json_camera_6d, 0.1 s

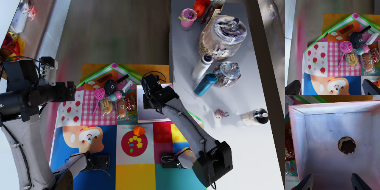R 54 34 797, -4 8 100, 100 0 4, 59. L -304 -23 618, 0 -18 98, 100 -2 0, 92. Camera 889, 1 -33 -94
{"right": {"position": [0.054, 0.034, 0.797], "rotation": [-0.007, -0.997, 0.078, 0.999, -0.004, 0.036], "gripper": 0.059}, "left": {"position": [-0.304, -0.023, 0.618], "rotation": [-0.017, -0.983, -0.182, 1.000, -0.018, 0.001], "gripper": 0.092}}

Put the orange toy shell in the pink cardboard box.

{"right": {"position": [0.044, 0.070, 0.778], "rotation": [0.066, -0.996, 0.065, 0.998, 0.066, -0.014], "gripper": 0.059}, "left": {"position": [-0.304, -0.023, 0.618], "rotation": [-0.017, -0.983, -0.182, 1.000, -0.017, 0.001], "gripper": 0.092}}
